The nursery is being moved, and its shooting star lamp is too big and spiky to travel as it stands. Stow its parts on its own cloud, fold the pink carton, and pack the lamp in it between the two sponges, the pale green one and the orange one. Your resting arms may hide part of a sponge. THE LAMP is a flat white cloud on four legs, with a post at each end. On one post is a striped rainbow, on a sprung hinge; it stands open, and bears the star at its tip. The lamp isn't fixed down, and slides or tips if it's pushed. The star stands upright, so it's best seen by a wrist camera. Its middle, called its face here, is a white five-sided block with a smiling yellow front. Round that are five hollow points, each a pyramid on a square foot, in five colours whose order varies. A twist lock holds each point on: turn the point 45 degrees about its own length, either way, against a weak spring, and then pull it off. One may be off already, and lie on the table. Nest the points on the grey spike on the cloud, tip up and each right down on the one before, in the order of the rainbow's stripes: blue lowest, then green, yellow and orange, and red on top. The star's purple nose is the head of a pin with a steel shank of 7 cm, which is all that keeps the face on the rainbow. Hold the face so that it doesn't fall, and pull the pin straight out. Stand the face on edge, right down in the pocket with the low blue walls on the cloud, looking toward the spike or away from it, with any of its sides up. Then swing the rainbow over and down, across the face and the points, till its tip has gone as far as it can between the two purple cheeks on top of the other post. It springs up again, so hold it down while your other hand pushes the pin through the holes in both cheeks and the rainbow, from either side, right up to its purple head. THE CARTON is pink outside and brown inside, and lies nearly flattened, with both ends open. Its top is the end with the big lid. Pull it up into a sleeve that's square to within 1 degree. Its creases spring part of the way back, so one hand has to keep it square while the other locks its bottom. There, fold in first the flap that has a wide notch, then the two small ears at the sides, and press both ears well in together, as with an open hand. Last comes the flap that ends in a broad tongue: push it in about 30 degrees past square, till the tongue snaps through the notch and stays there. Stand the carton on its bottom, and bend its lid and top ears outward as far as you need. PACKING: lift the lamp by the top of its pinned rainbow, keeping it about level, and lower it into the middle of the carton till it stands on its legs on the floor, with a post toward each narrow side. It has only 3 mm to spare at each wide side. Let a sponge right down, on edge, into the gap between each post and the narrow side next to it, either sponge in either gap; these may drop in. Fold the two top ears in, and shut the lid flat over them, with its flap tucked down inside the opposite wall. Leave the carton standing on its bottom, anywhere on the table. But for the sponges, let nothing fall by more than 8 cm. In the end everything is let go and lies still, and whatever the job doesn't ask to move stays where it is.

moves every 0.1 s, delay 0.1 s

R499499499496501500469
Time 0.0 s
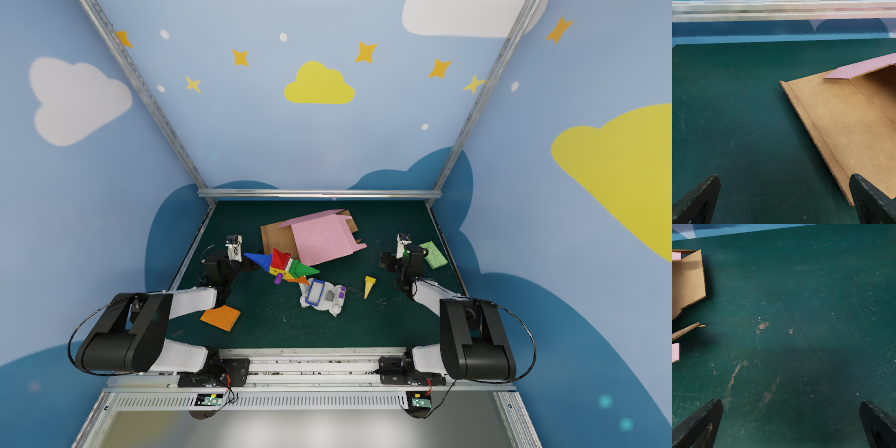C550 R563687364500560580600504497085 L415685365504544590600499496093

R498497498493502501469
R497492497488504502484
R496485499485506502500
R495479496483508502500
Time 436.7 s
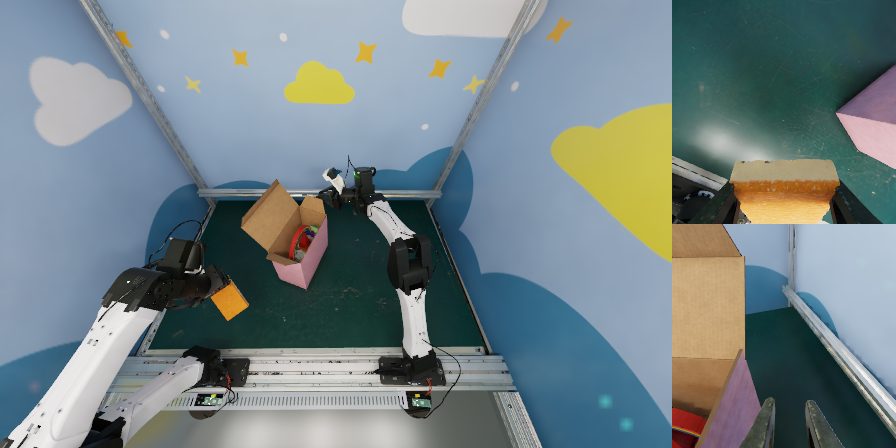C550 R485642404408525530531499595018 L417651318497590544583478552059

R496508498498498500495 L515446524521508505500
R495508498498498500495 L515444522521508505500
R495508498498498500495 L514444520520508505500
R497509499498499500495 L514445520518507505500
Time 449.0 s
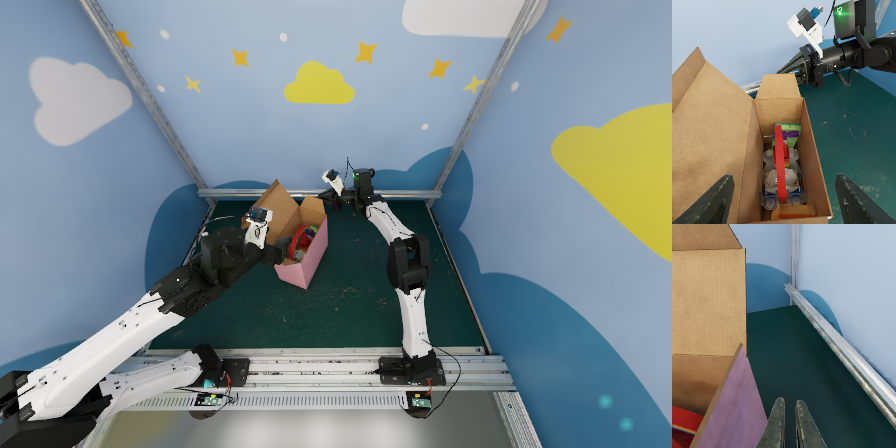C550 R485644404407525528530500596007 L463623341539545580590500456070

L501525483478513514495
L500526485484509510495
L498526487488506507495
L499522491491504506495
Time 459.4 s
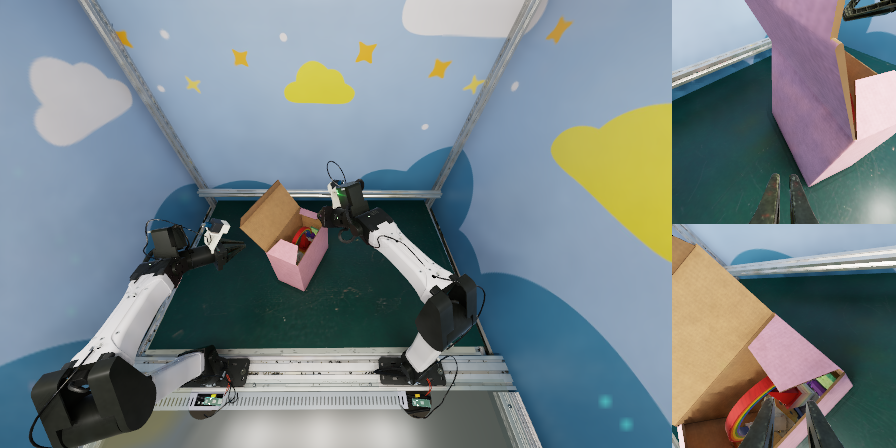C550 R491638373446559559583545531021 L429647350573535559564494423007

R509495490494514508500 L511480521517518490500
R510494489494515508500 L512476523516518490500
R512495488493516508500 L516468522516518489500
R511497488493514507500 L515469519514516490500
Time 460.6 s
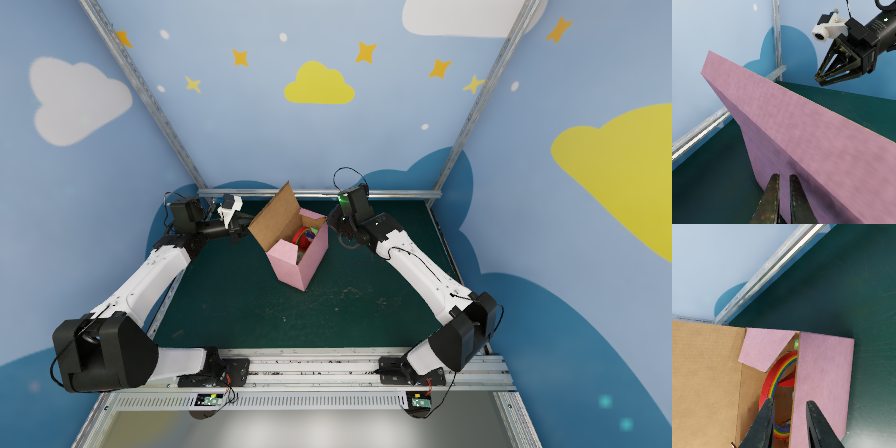C550 R500637365462567564571566474021 L448629357588521541542500409007

R506500492498505501500 L528511478488499513500
R504497494 L524509481491499512500
R503496495 L527511479493500513500
R503496495 L527517479493499515500
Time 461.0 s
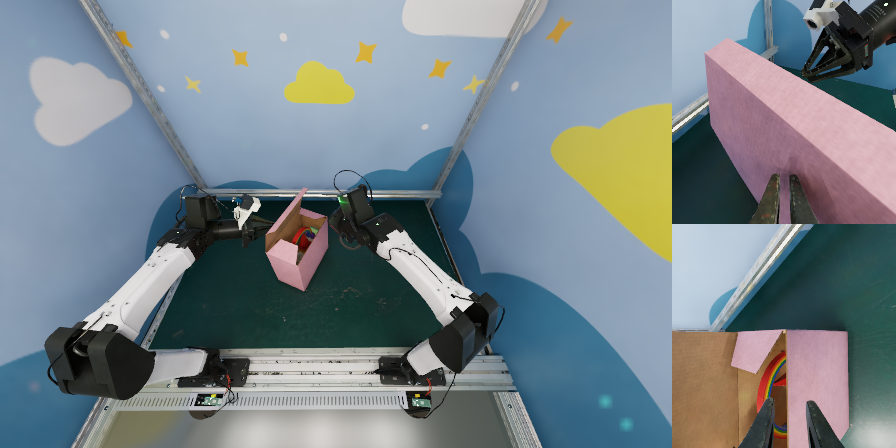C550 R501638364463568563569566469021 L457632352584537540544497410007

R503496495 L522516482493500512500
R503496495 L522522482493500513500
R503496495 L520528483493499514500
R503496495 L516526486494499511500
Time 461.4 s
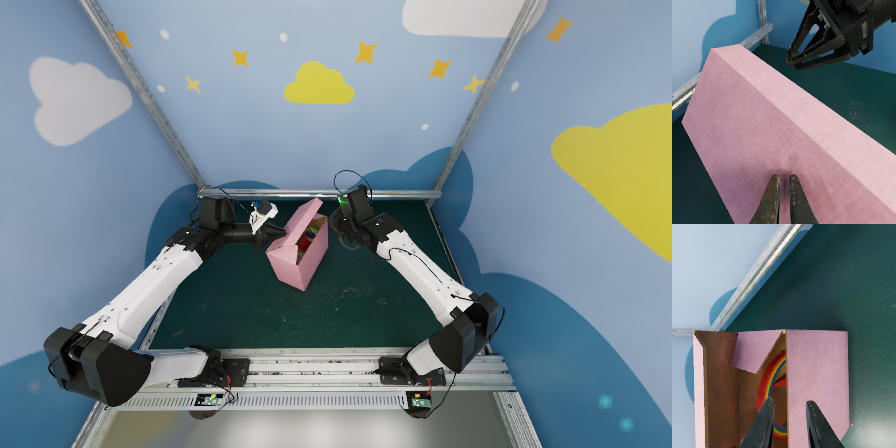C550 R501638364463568563569566469021 L465636349580547538543499410007

R502497495 L503510487495499507500
R501500496 L489495489496499503500
R500502499 L483482487497500501500
R500504500 L480471485500500499500
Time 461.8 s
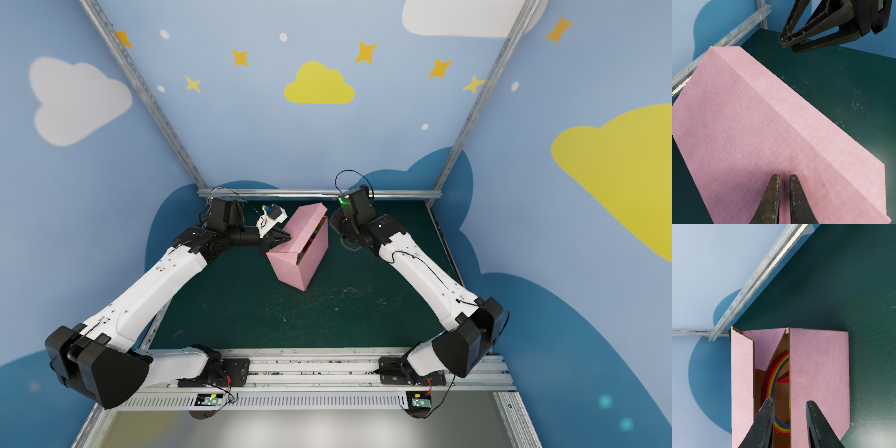C550 R502636363463567565568566470021 L464635347576553538545499411007

R500504500 L484469483501498494527
R500504500 L490472480500497489527
R500504500 L497482480498496487514
R500504500 L500491484496495485500
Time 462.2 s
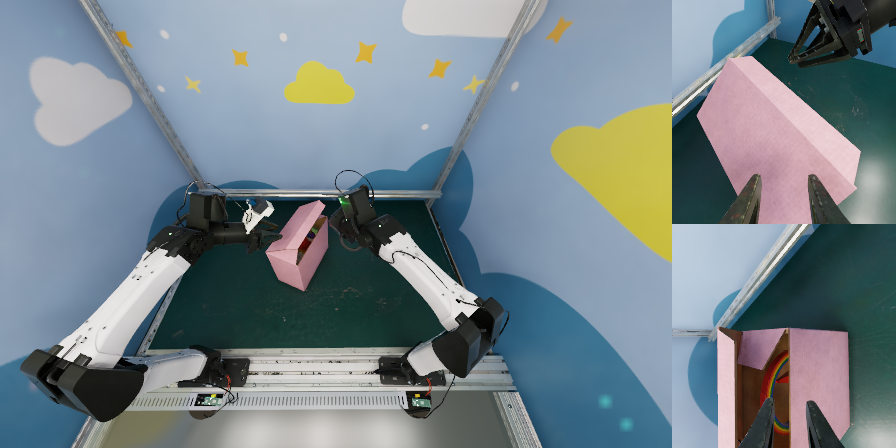C550 R502636363464567565568566470021 L460626344577547543549500413033

R500504500 L502495488495494484500
R500503500 L503493491496493483500
L504491491497493484500
L505490491497494484500
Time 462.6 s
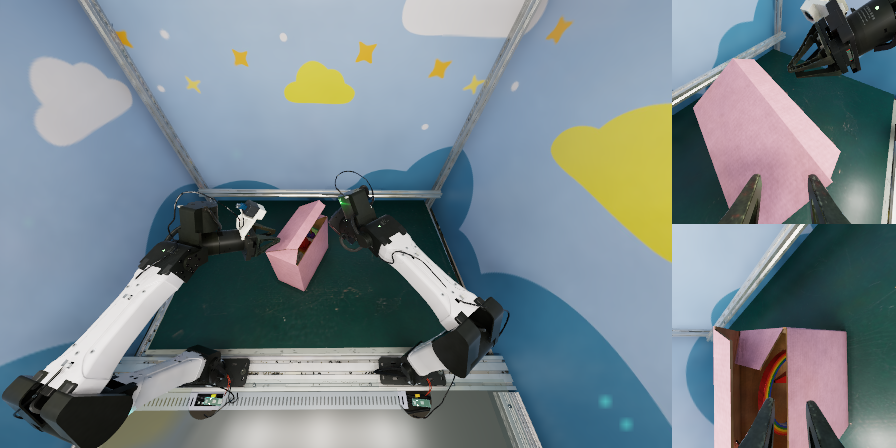C550 R502637363464567564569566470021 L460626341578539548556488418033

L505491492497493485500
L505494493497493485500
L504495491496490482500
L504494490495487480500
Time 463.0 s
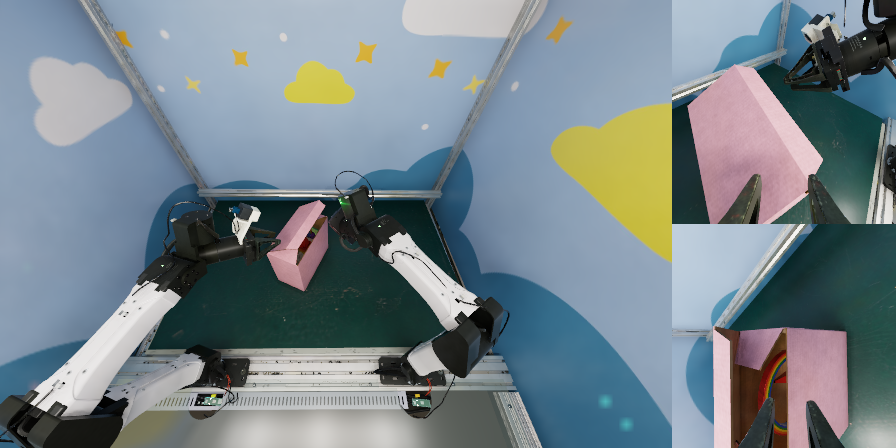C550 R502637363464567565569566470021 L462625337580530553560475424033

L504492488494485477500
L503488490494484475500
L501489493494483474500
L499489494494482474500
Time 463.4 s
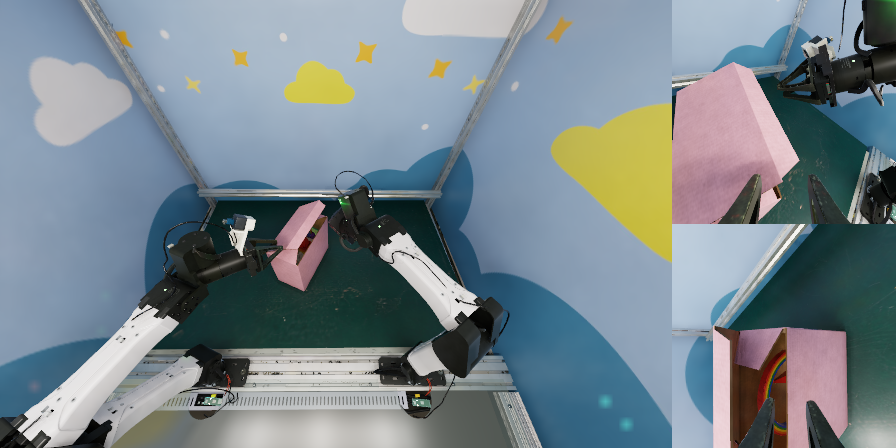C550 R502637363464567564569566470021 L464624331577518561562457434033

L499491495493481474500
L498491496493481474500
L496492498493480473500
L495495499493479473500
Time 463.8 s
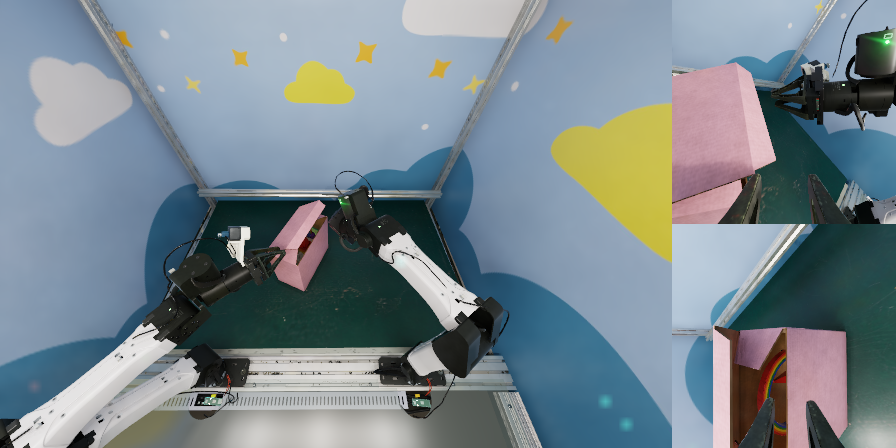C550 R502637363464567564569566470021 L467623327572509569559440446033

L494496500493479473500
L493497500493478473500
L491498502493477473500
L491500501492477473500
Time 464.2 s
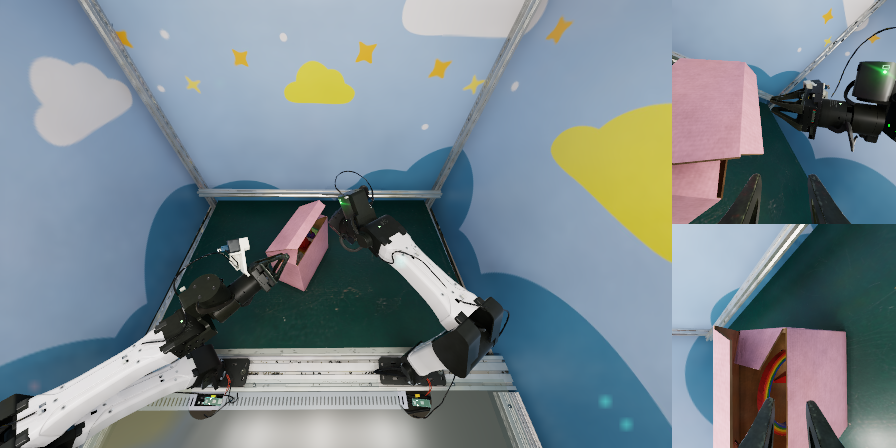C550 R502637363464567564569566470021 L469624324562501579552424460033

L490501502492477473500
L490504502492477474500
L491508501491478475500
L490508499491478475500
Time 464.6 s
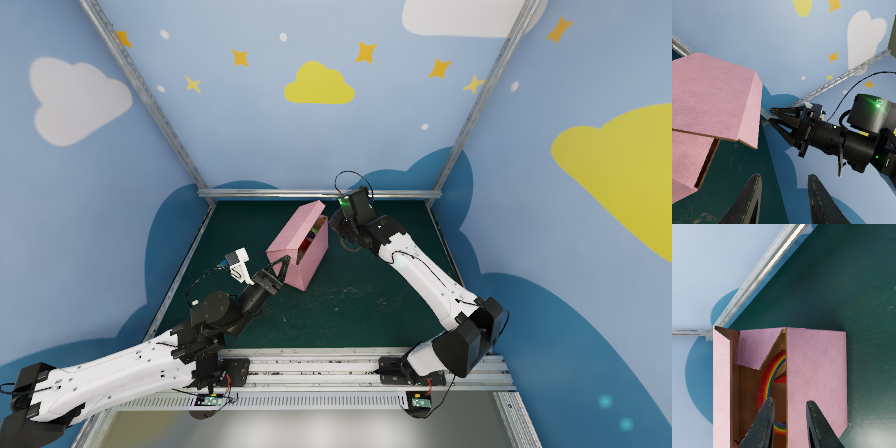C550 R502637363464567564569566470021 L471625323546496588539411475033

L489506499493480476500
L489506500494481478500
L489507501494483481500
L490506499494485482500
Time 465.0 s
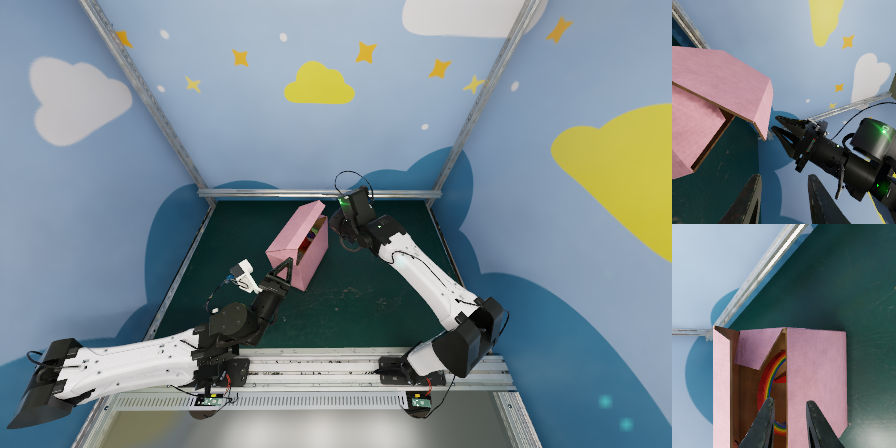C550 R502637363464567564569566470021 L471628323529496596524404489033

L493505500494486482500
L496504502495486483500
L496502506496490487500
L495501508498493491500
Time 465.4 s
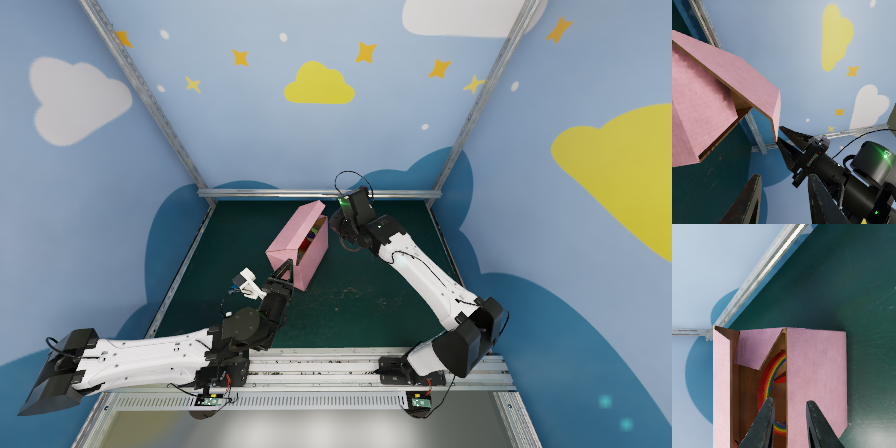C550 R502637363464567564569566470021 L471629324518498598512401495033

L495500508499496494500
L498500509499498497500
L499501510
L501502509
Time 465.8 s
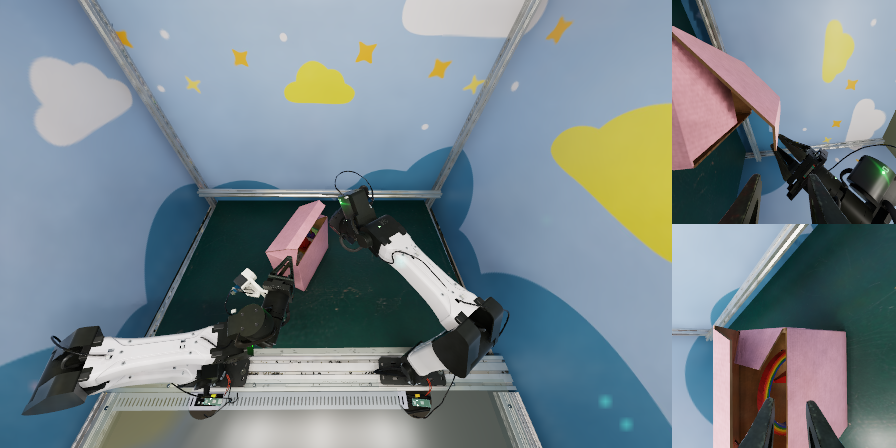C550 R502637363464567564569566470021 L470628326514497599508400496033

L502504506
L503505503
L503504501
L502504501
